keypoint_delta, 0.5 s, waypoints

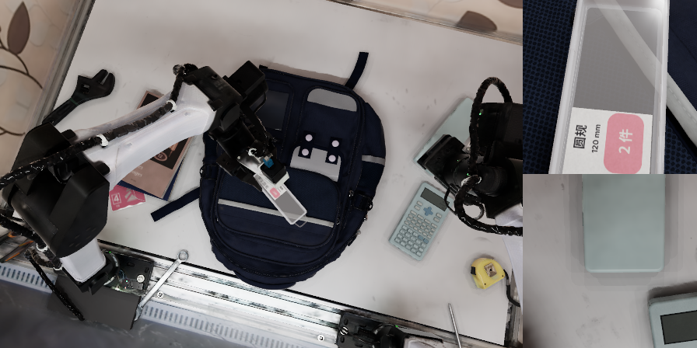R 341 616 119, 18 94 28, 74 6 -68, 64. L 9 658 104, 49 69 -53, -71 -4 -70, 41. Camera 749, 0 99 17, 100 0 0

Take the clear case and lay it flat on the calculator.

R464471489450493499430522474 L501472466547511544517499555
